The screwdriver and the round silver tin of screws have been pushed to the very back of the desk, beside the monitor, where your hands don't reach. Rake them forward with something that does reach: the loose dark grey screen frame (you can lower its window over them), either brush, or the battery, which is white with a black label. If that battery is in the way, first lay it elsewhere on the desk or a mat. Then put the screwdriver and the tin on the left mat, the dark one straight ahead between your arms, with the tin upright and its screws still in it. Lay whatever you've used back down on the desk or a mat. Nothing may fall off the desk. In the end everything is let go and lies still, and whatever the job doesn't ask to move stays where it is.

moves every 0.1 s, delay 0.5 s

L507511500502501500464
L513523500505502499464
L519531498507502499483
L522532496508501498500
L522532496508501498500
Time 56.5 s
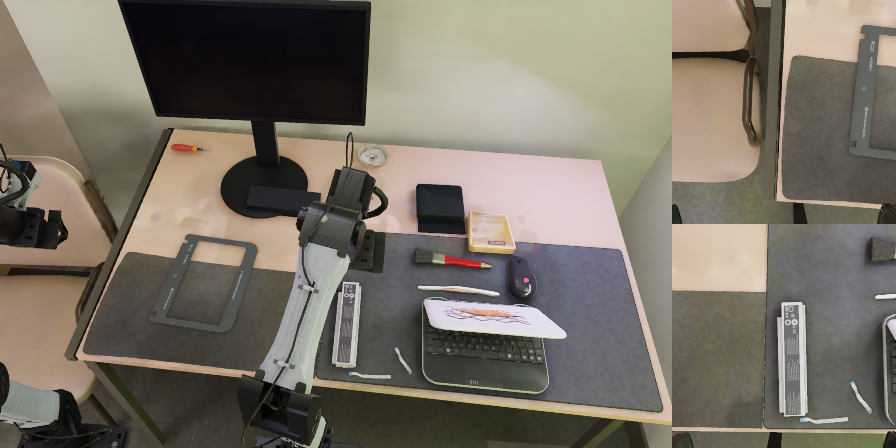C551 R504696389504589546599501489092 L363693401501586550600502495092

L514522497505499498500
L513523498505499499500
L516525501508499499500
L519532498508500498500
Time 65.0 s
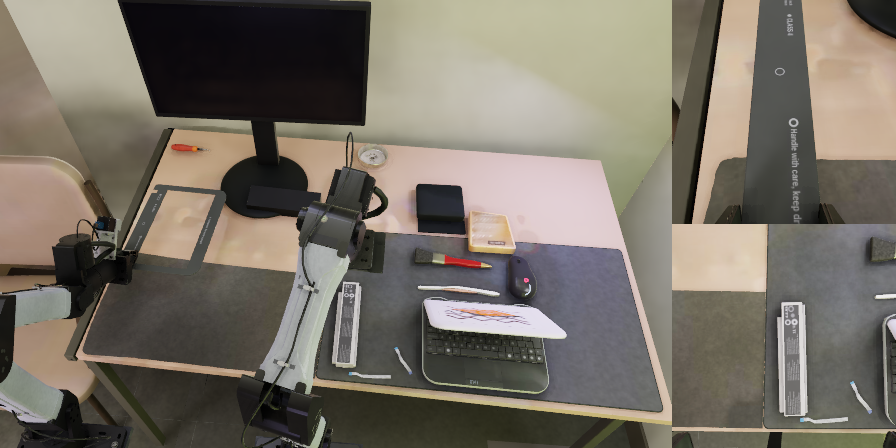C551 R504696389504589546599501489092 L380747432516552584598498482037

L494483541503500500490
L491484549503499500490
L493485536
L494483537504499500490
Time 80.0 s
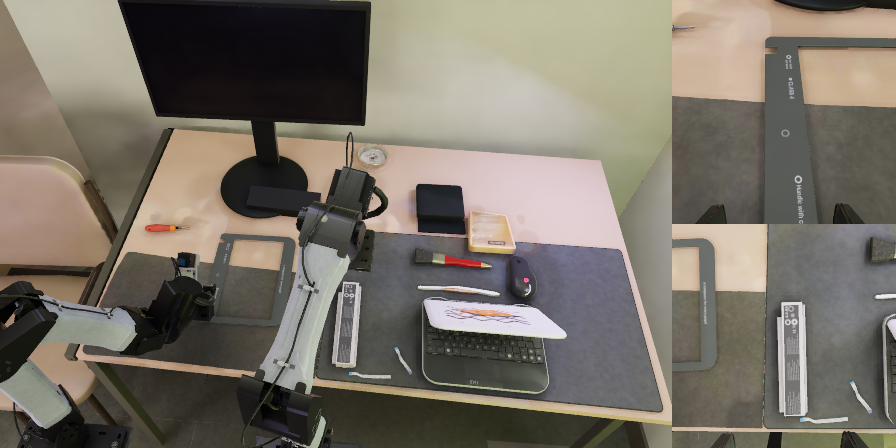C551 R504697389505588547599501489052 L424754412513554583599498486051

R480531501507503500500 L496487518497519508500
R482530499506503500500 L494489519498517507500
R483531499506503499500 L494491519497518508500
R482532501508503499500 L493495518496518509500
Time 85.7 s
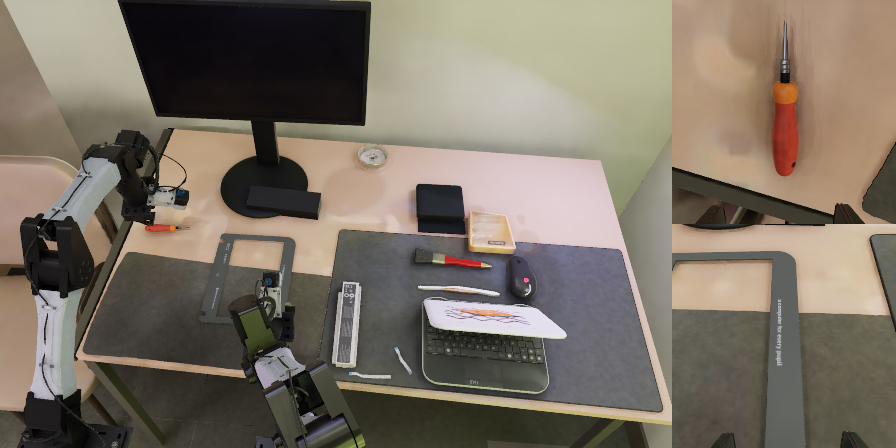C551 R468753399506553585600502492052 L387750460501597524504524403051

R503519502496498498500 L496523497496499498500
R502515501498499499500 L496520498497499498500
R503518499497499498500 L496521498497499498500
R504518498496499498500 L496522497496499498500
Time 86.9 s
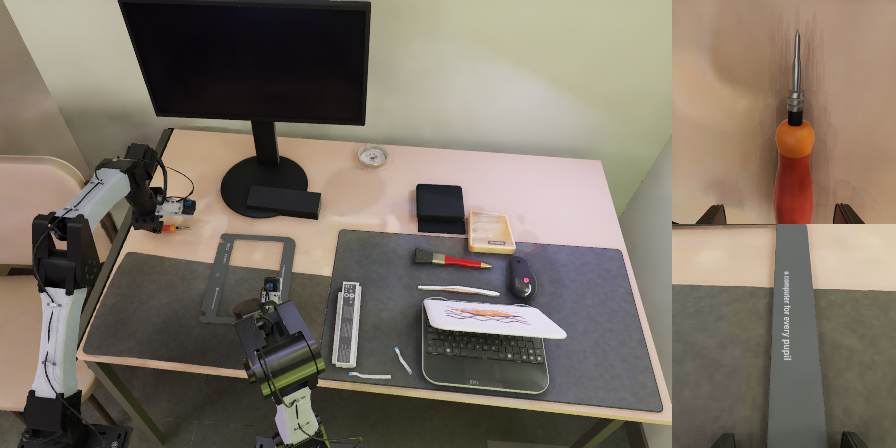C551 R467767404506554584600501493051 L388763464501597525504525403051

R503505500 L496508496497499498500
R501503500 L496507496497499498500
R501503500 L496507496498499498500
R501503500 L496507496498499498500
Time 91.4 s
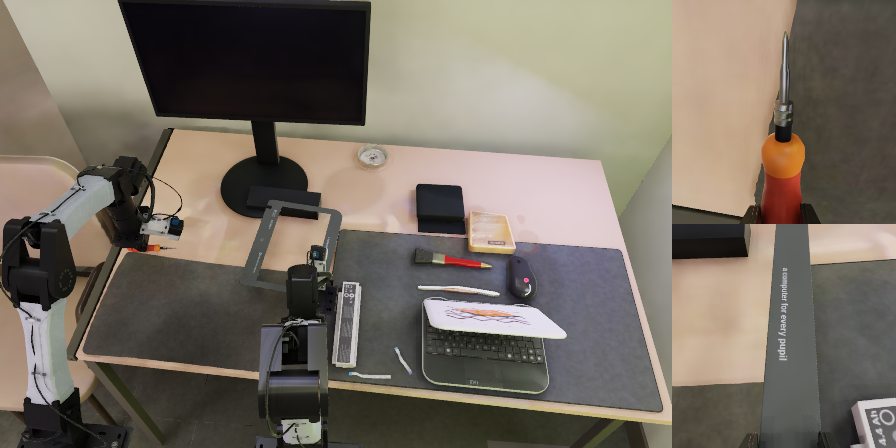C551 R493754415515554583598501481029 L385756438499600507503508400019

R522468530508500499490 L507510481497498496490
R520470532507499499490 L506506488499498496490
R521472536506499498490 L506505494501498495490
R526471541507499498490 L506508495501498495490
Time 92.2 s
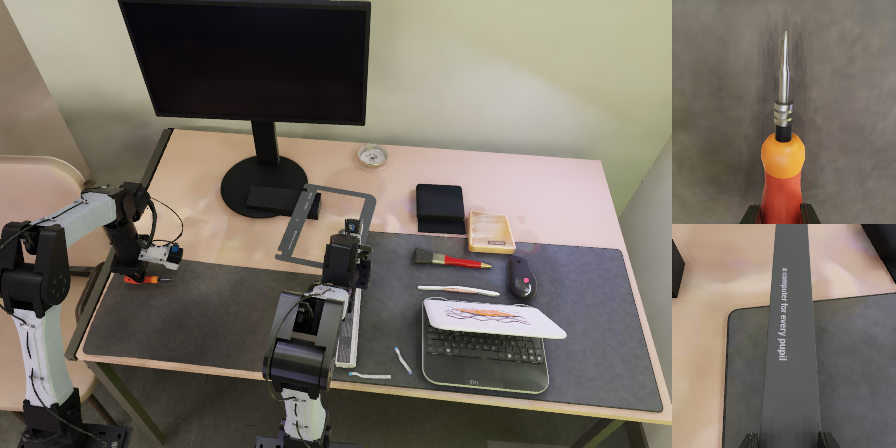C551 R512750428520558579597498476029 L385764422499600493503493400019

R517473537507498499490 L506503503502499496490
R513472536508498499490 L505503499500499496490
R511472539508498499490 L505503496499499496490
R512472544508497499490 L505503495498499496490
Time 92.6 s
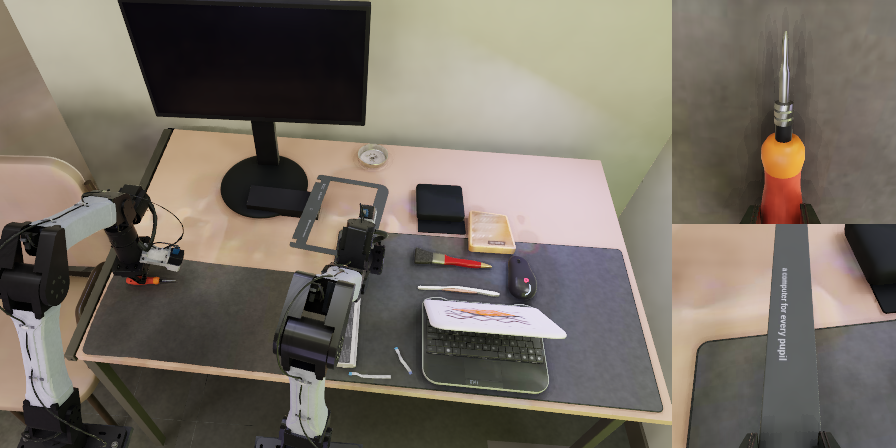C551 R520750437521559578597497476029 L386766423500600496503496400019

R513473544508498499490 L505503495498499497490
R513473544509497499490 L505503495498499496490
R513472545509497499490 L505503495498499496490
R512473544508497499490 L505503495498499496490
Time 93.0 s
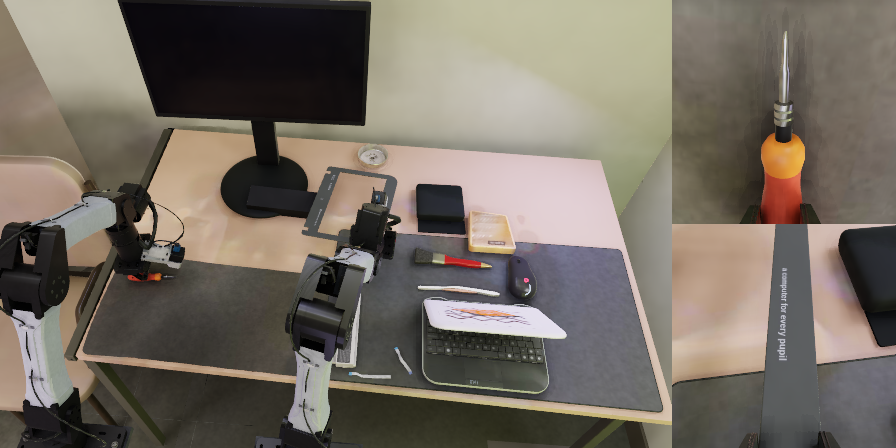C551 R526750447520560577597497477029 L386765426500600500503500400019

R512472544508497499490 L505503495498499497490
R512471547509497499490 L505503495498499497490
R513470548509497499490 L504503495498499497490
R512471544509497499490 L504503495498499497490
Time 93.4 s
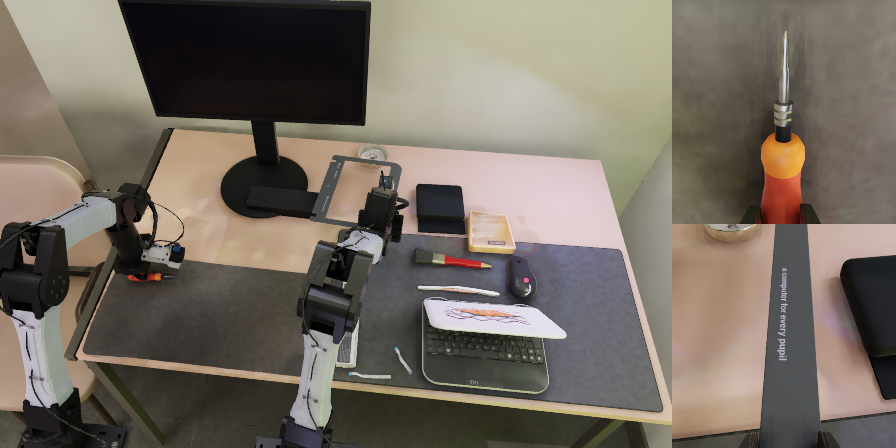C551 R531750459519560578598497479029 L386765426500600500503500400019

R509472537509497498490 L505503495498499497490
R507472532508498499490 L505503495498499497490
R505473528508498499490 L504503495498499497490
R504473526508498499490 L505503495498499497490
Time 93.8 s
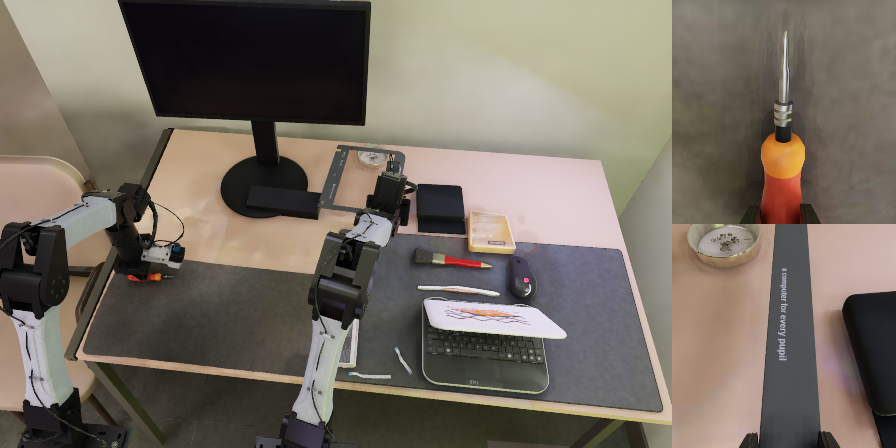C551 R536751471517560578598497481029 L386765426500600500503500400019

R503473520508498499490 L505503495498499497490
R501476514507499499490 L505503495498499497490
R499479509507499500490 L504503495498499497490
R498481507506500500490 L504503495498499497490
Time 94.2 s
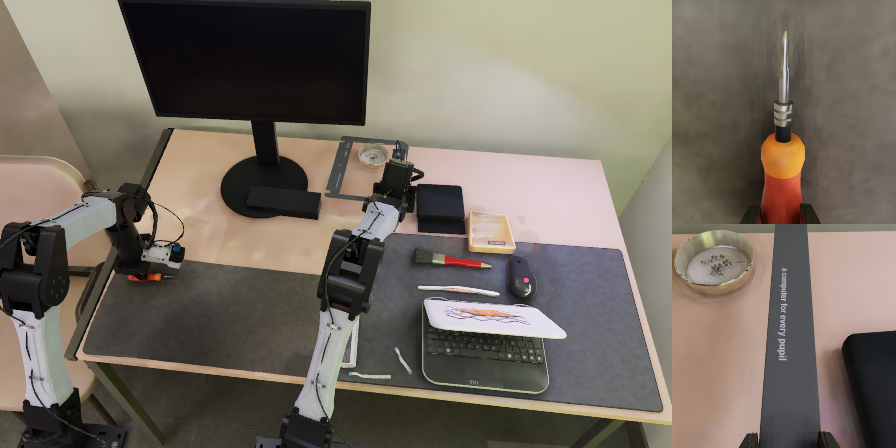C551 R539751480516560578598497483029 L386765426500600500503500400019

R498484506505500500490 L504503495498499497490
R497486506505500501490 L504503495498499497490
R497488505504500501490 L504503495498499497490
R497488505504500501490 L504503495498499497490
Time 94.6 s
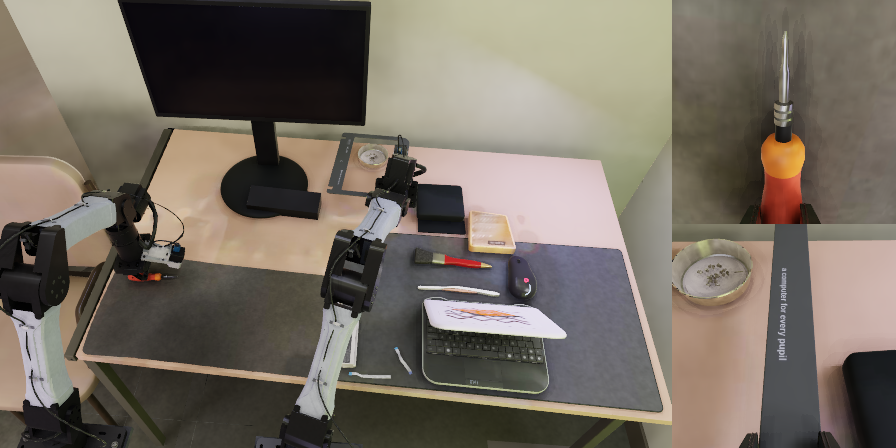C551 R540751484515560579599496484029 L386765426500600500503500400019

R497487505505500501490 L504503495498499497490
R497487506505500501490 L503503496498500497490
R497487505505500501490 L503503496
R498487505505500501490 L502503496
R497487505505500501490 L502503496
R497487505505500501490 L501503496
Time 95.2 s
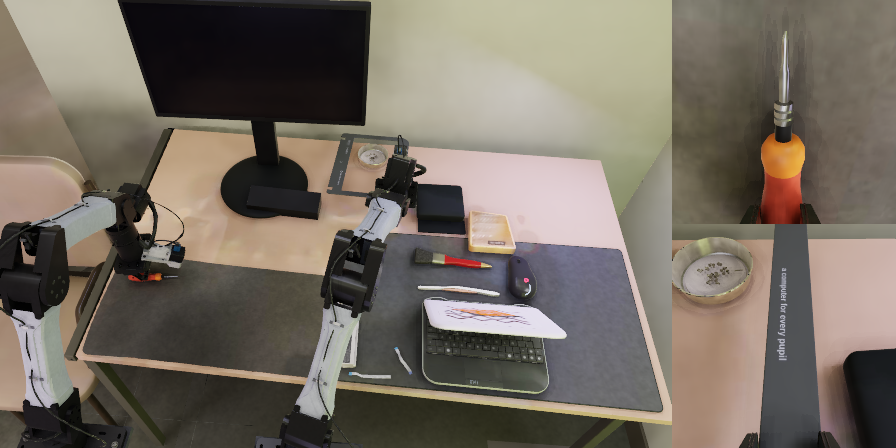C551 R540752484515560578599497484029 L387765425501600500504500400019

R498487505505500501490 L501503496
R497487506505500501490 L501503496
R497487505505500501490 L501503496
R497487506505500501490 L501503496
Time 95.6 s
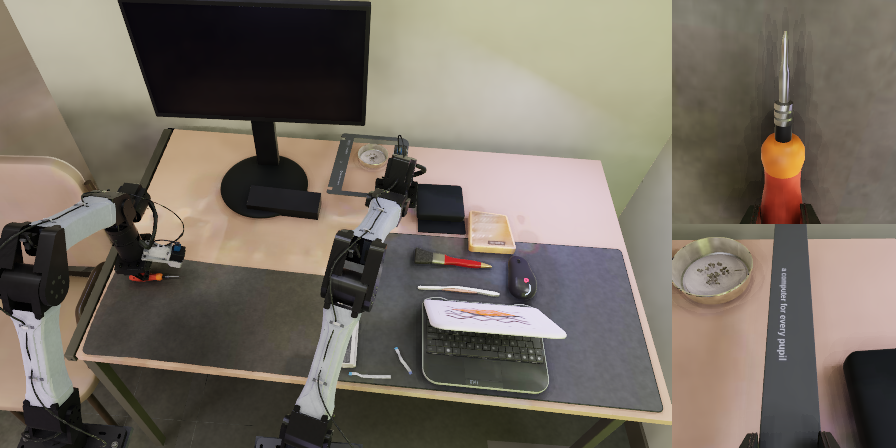C551 R540752484515560578599497484029 L387765425502600500504500400019

R498487505505500501490 L501503496
R498487506505500501490 L500503496
R497487506505500501490 L500502498499500500524
R498487506505500501490 L500500500500500500524
R494494512504499501490 L500494502502500500518
R490502519504498501490 L498486506505500501500
R491504520504498501490 L497472507509500501500
R493499518504499500490 L497457508513500501500
R493492517505499500490 L497443511517500500500
R492492515504499500490 L497450510515500501500
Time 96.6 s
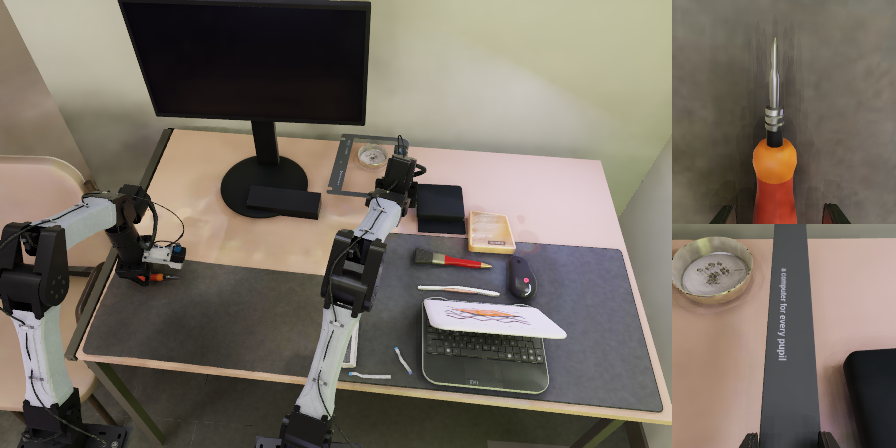C551 R540752484515561578599497484029 L388766424505600498504498400041

R491497512503499500490 L495453502513500501500
R491502511 L494454496510499502500
R491505510502500500490 L494455493509499502500
R494509508501500500490 L494456494510499502500
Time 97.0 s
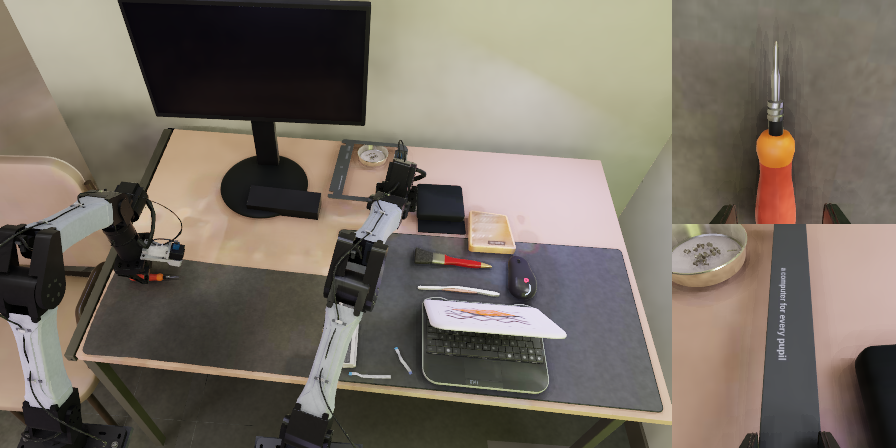C551 R541758486514562577599497484029 L388761425506600503504503400041

R496511505500501500490 L494461495509499502500
R497513504 L494466495507500502500
R496512503 L495480498504500503500
R496511503 L495490503503500503500
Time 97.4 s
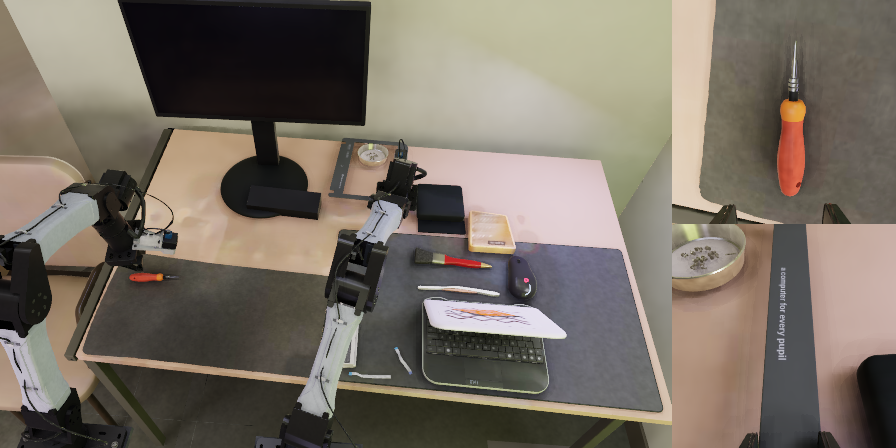C551 R542759488514561578599497485029 L389749425508599513504513401041

R496510502 L495495505502500503500
R495510502 L495498504501500503500
R495510502 L495501504500500503500
R496510502 L496504504499500503500
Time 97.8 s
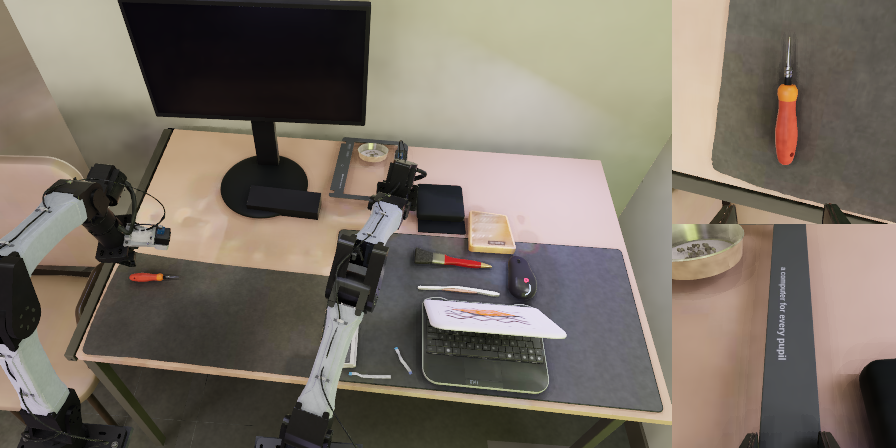C551 R542760489514560578599497485029 L388741422508598517505517402041

R496510502 L495505504498500504500
R496510502 L495503504499500504500
R496510502 L495499505501500503500
R495510503 L495495505502500503500
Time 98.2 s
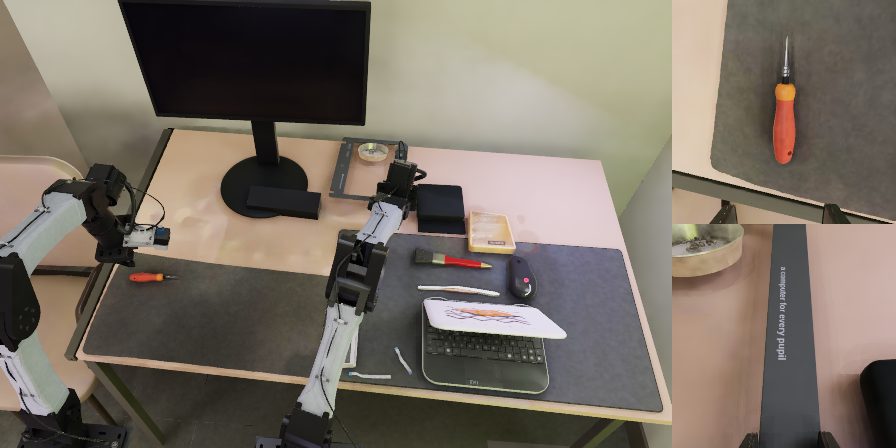C551 R542760489514560579599497485029 L388741421508598517505516401041

R495509502 L495494505502500503500
R496506501 L495494505502500503500
R496495504 L495494505502500503500
R496491504 L495494505502500503500
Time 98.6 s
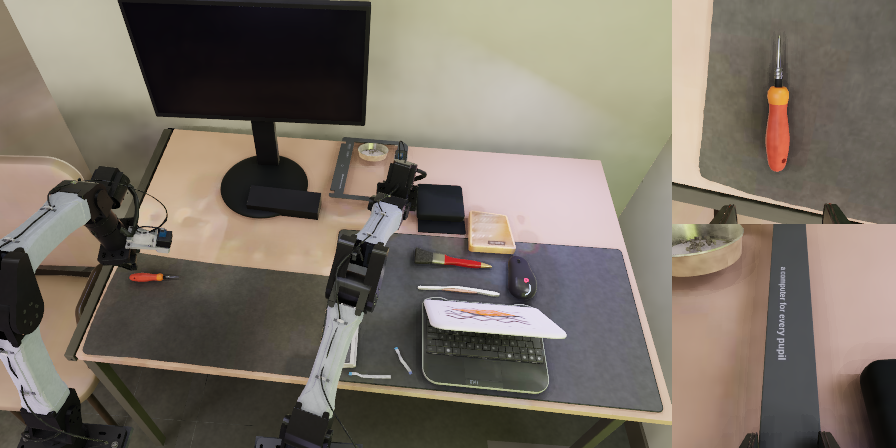C551 R542761489514560579599497485029 L388744421508599513505513401041

R497490504 L495494505502500503500
R497490504 L495494505502500503500
R496491504 L495494505502500503500
R496491504 L496494506503500503500
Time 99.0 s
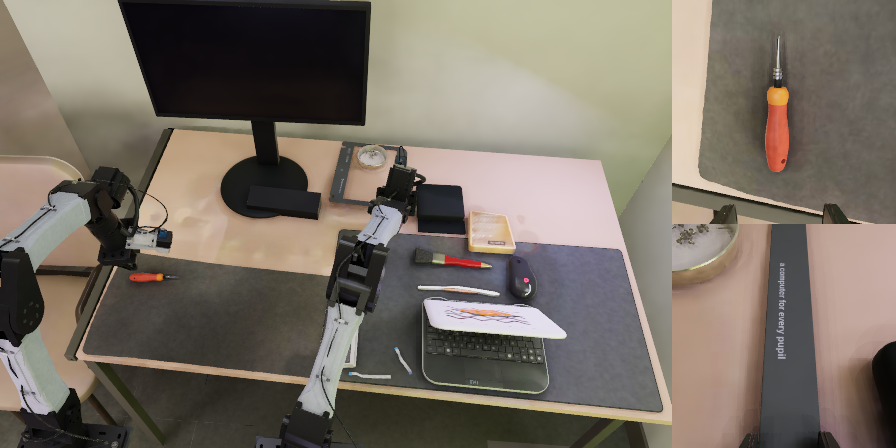C551 R542765488513563577599499484029 L388744421508599513505513401041

R497490504 L496494507503500503500
R497491504 L497495506503500502500
R497490504 L497495505502500502500
R496490504 L498495504
R496490504 L498495505
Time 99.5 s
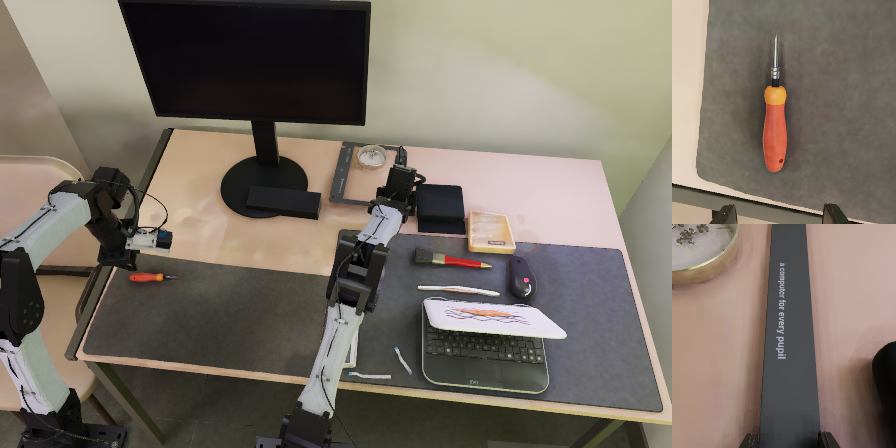C551 R542765488513563577599499484029 L388744421507599513505512401041

R496490504 L498495505
R497490504 L498495504
R497491504 L498496504
R497491504 L498496504
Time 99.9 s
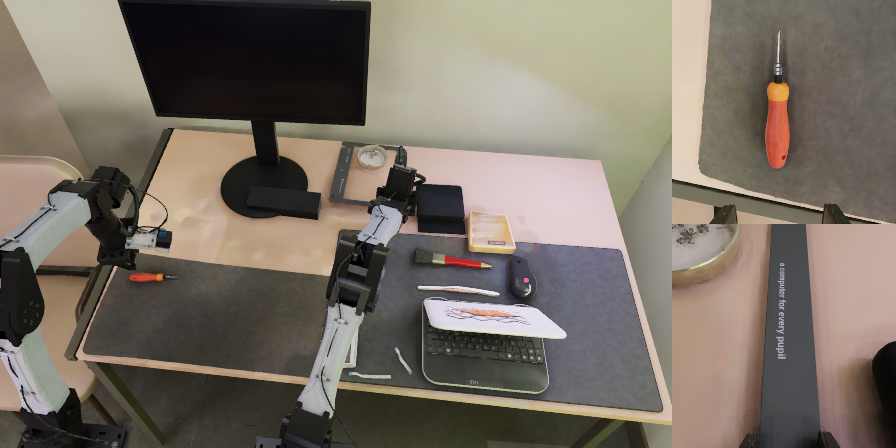C551 R542765488513563577599499484029 L387744421507599513505513401041

R497490504 L498496504
R497491504 L498496504
R496491504 L498496504
R497491504 L499496503
R497491504 L499497502
R497490504
R497490504
R497491504
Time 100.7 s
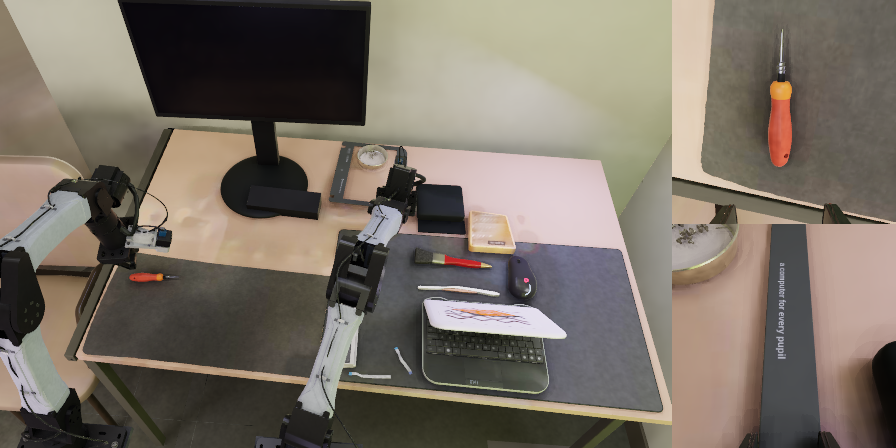C551 R542765488513563577599499484029 L387743422506599514505513401041

R496489500499500499490
R496487495498500500490
R496484492496501500490
R496482488495501500490
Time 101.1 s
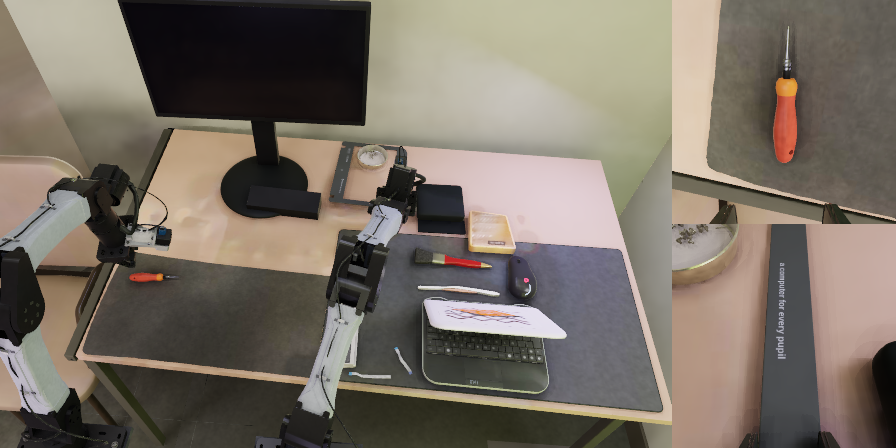C551 R542765488513563577599499484029 L387743422505599514505514401041

R497478480495501499490
R497476474495501499490
R498476467496501499490
R499475464497501499490
R498478460
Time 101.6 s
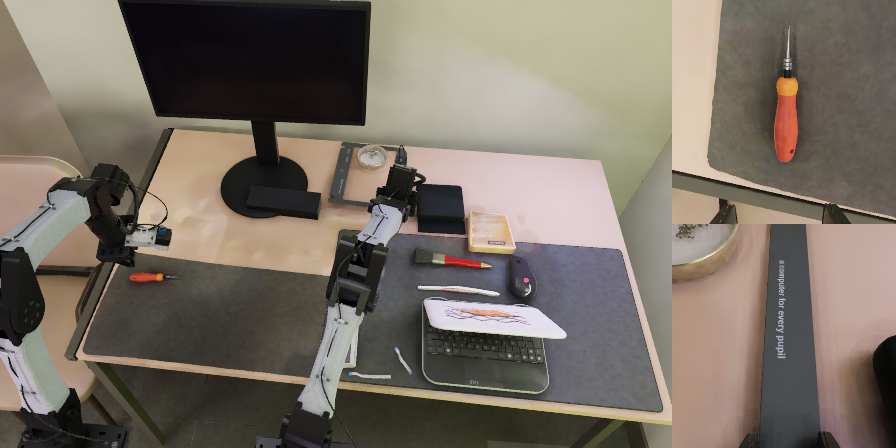C551 R541766487513565575599499484029 L387743423505599515505514401041

R500478458500502499490
R501479455501503499490
R500479455503504498490
R502478470504503498490
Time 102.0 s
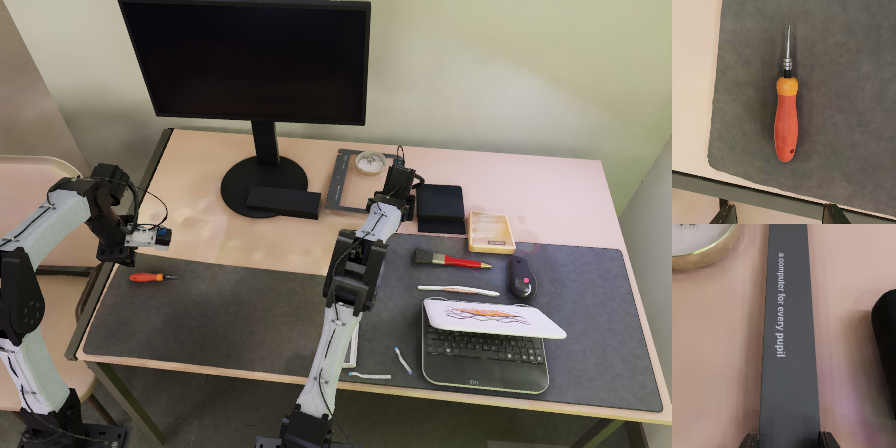C551 R539764479512571570599499484030 L387743423505599515505514401041

R501477471504503498490
R501477466505503498490
R502476472505503498490
R503477473506503498490
